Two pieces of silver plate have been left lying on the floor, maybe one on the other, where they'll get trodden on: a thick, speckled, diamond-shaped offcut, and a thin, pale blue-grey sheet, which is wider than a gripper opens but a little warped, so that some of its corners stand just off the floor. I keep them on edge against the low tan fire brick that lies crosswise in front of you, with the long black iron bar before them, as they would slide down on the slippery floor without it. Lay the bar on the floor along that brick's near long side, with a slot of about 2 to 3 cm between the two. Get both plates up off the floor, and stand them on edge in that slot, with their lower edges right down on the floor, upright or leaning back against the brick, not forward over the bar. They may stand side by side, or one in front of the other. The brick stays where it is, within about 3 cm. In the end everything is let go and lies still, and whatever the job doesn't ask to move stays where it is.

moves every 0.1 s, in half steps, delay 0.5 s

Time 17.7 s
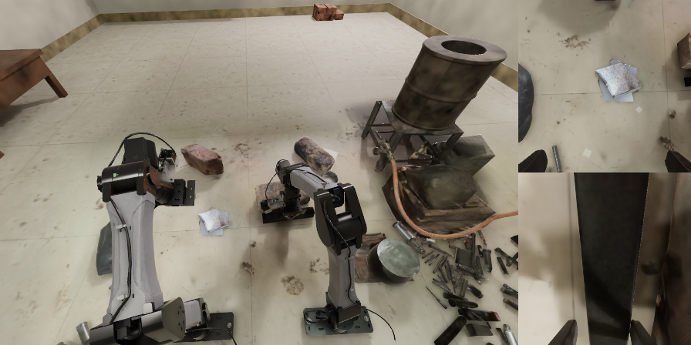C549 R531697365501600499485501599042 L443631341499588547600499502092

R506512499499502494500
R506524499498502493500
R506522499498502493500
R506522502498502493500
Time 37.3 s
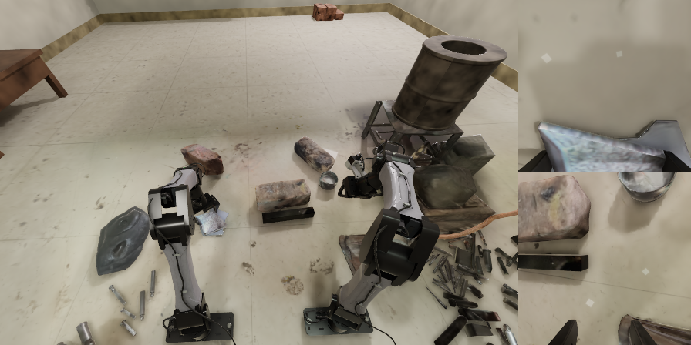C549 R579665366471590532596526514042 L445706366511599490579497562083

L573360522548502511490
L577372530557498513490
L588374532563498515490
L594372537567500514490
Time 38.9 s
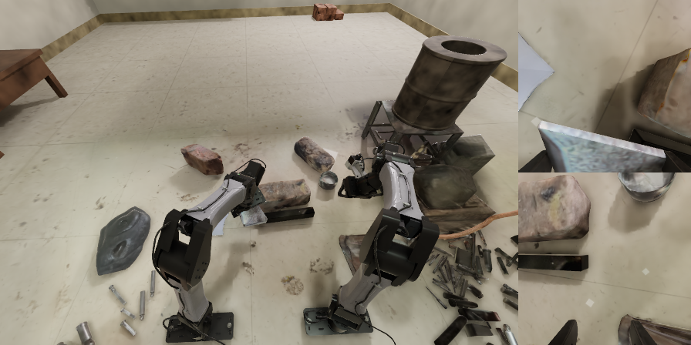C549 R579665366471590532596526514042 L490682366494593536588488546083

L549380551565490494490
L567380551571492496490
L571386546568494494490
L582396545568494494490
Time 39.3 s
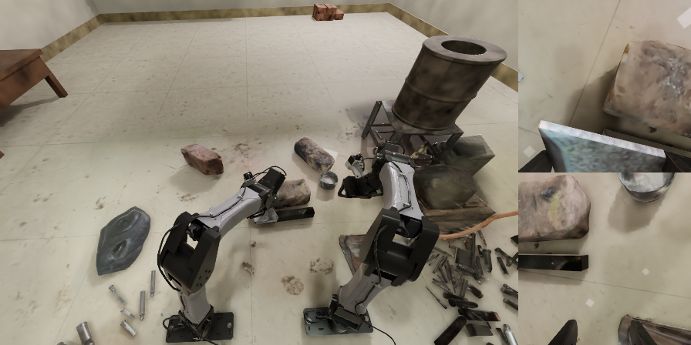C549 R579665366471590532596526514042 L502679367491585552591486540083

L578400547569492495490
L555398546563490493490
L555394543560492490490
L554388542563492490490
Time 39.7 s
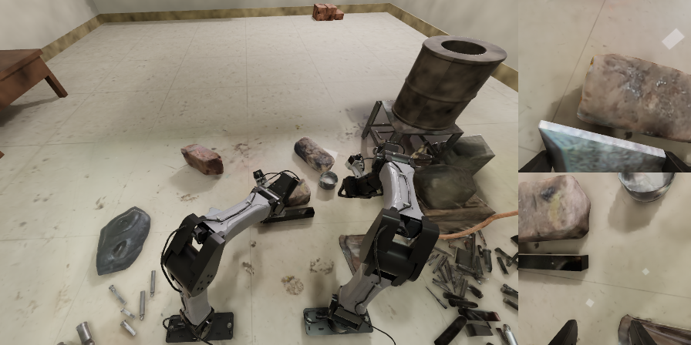C549 R579665366471590532596526514042 L510675369489575565592483535083

L554390542560490490490
L556396536557492490490
L548396532554492488490
L543390533553492487490
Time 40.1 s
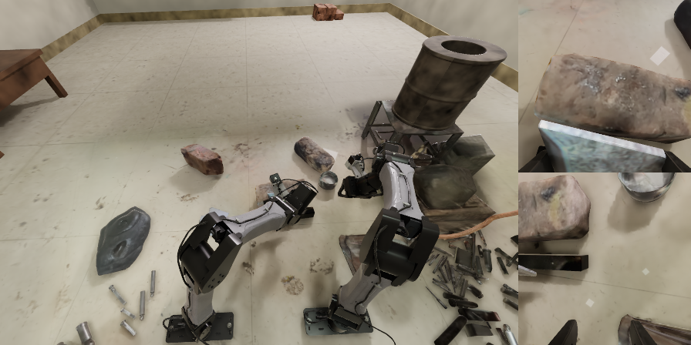C549 R579665366471590532596526514042 L522676370490564576594481528083

L538386532552490484490
L534390528548490483490
L532392524545490483490
L523392522540490484490
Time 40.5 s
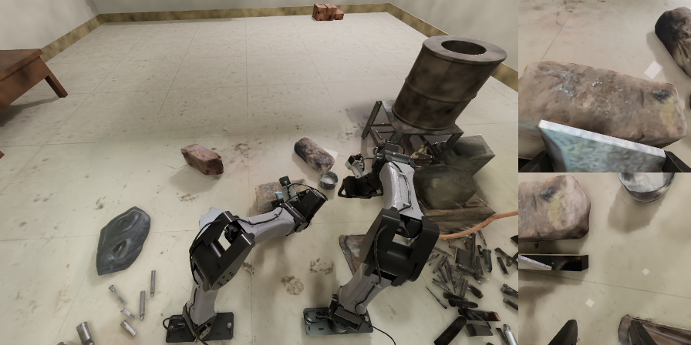C549 R579665366471590532596526514042 L529677372489554584595482524083

L522394521538490482490
L523396519537490484490
L526398519538492482490
L527398517537492484490
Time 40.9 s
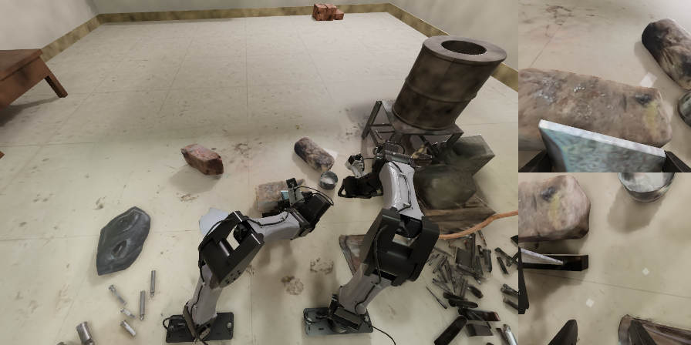C549 R579665366471590532596526514042 L534677374490545589596481521083

L521398515532492483490
L514400514531490481490
L511400515528490482490
L511400515528490482490
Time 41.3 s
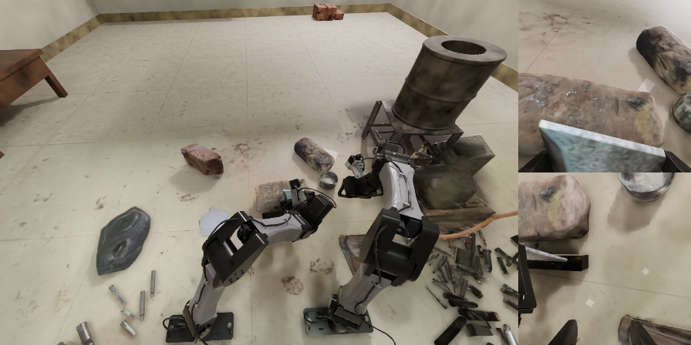C549 R579665366471590532596526514042 L536676375490540591596481519083

L511400515528492482490
L511404515527492480490
L510412513524492481490
L505428509517494483490
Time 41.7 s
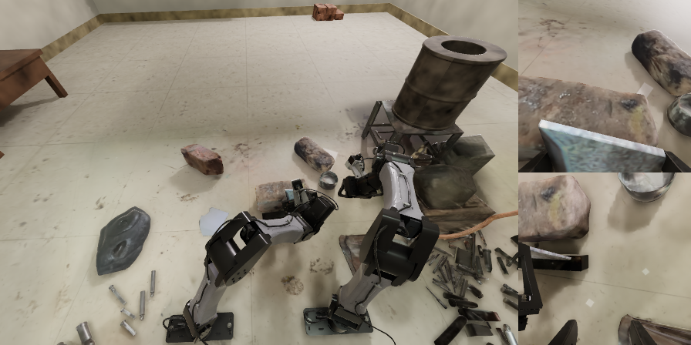C549 R579665366471590532596526514042 L538676375490537592596481518083

L502450504510496488490
L498468499506500492490
L497478497502500494490
L500484497
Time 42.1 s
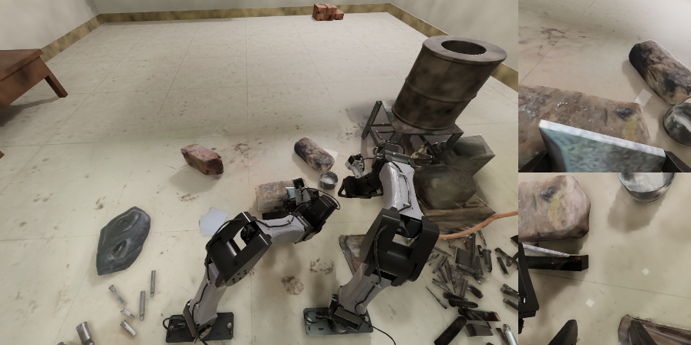C549 R579665366471590532596526514042 L539672377489532594596478519083

hold
L501508498
L501510498
L501510498
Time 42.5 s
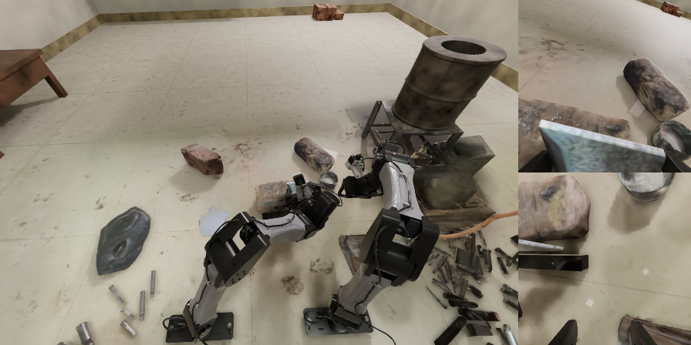C549 R579665366471590532596526514042 L539665378488527596594472519083

L501510498
L501510498
L501510498
L500510500
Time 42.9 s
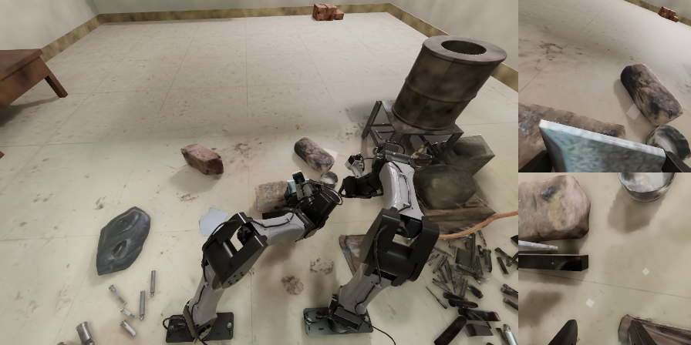C549 R579665366471590532596526514042 L539663378488526596594470519083

L500508500
L502506501
L502506501
L503506500
L502504501
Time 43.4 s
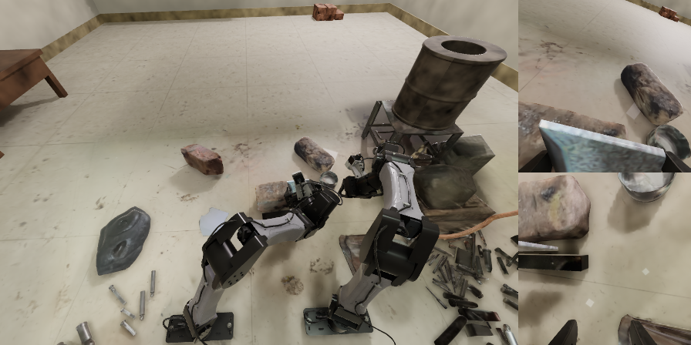C549 R579665366471590532596526514042 L539663377488526596593470520083

L503524500503502500490
L503544497506502502490
L502560494507502501490
L501578493507502504490
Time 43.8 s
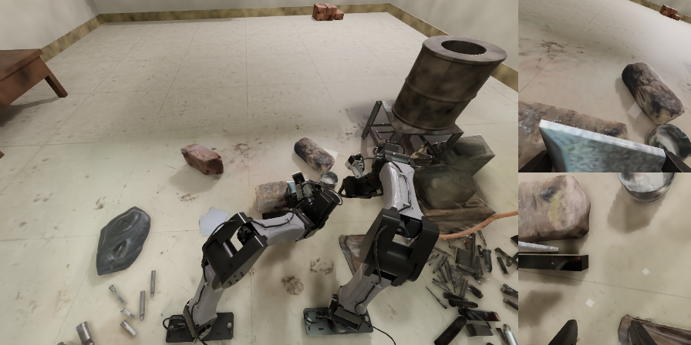C549 R579665366471590532596526514042 L539663377488527596594471520083

L501584496505500507490
L500580497505500507490
L497568497505498507490
L494558498506498505490
L494556495505496504490
L491558492503496505490
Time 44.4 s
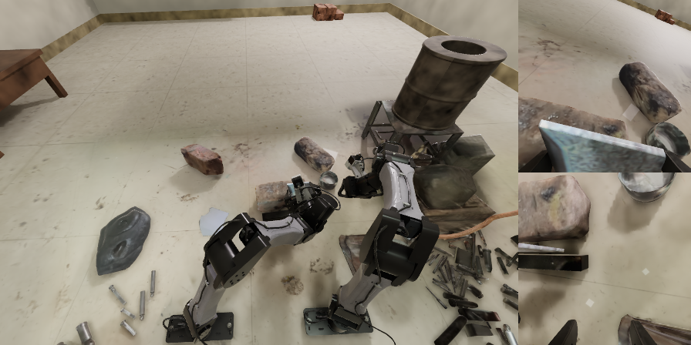C549 R579665366471590532596526514042 L539667377490524597593468517083

L489562491504496508490
L488564490504496508490
L485564493501496508490
L484560494496496507490
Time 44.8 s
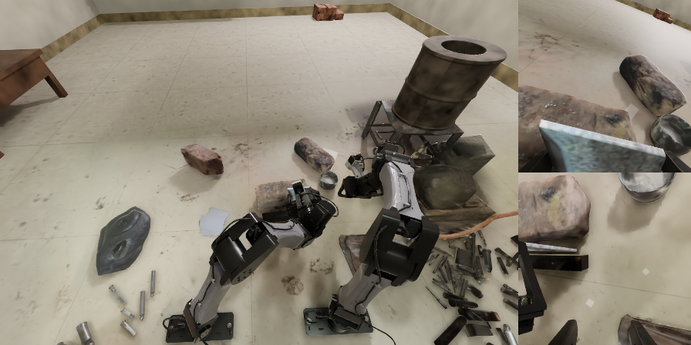C549 R579665366471590532596526514042 L541674377491523597593468516083

L484550494498496506490
L484550497495496506490
L483556499491496505490
L483558502491496505490
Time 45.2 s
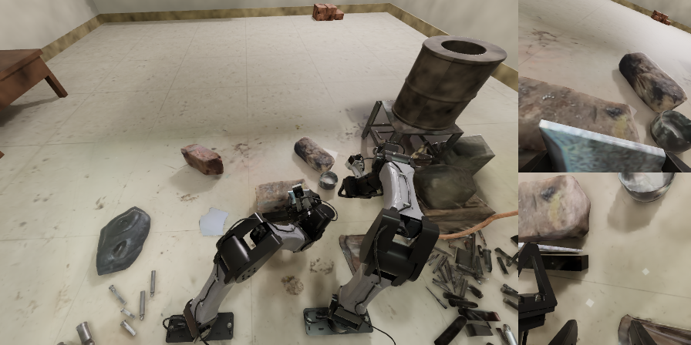C549 R579665366471590532596526514042 L541678376492521597593468515083

L483562504486496507490
L485564506484498507490
L489562507484498507490
L492554506486498504490
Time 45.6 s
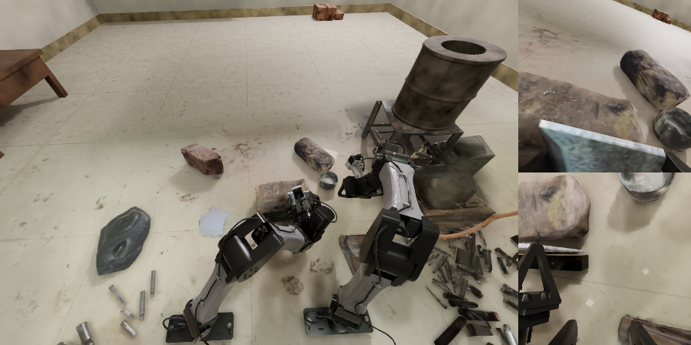C549 R579665366471590532596526514042 L541680376492522597593467515083

L489548507491498505490
L486544507492498506490
L486542507492498506490
L486542507494498508490
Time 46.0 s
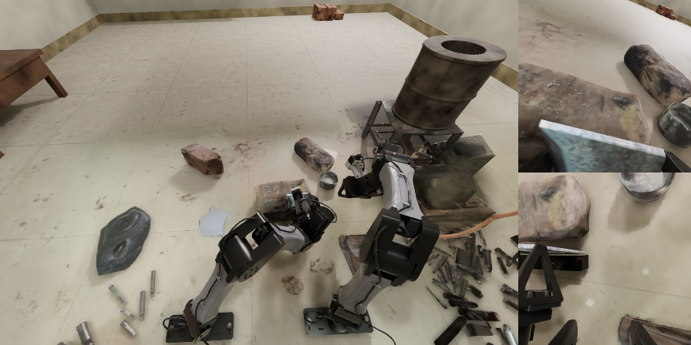C549 R579665366471590532596526514042 L541682376491525596593468517083

L486542507494498508490
L488536505495498506490
L492522504
L496510502
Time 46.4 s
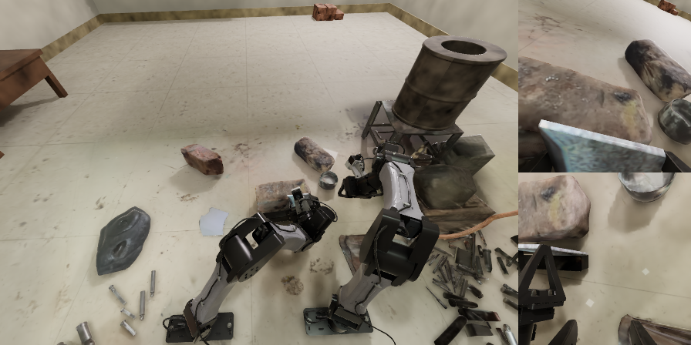C549 R579665366471590532596526514042 L541683376491527596593468518083

L497510500
L497510500
L497510500
L497510500
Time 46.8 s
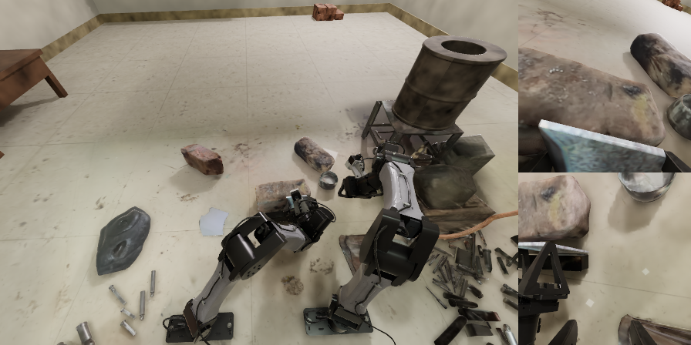C549 R579665366471590532596526514042 L540687376490529595593469519083

L497510497
L497510497
L497508497
L497508497
L497508497
L497508497
L497508497497500503514
L497506497497500503510
L497504495497500503509
L498498493
L500488484
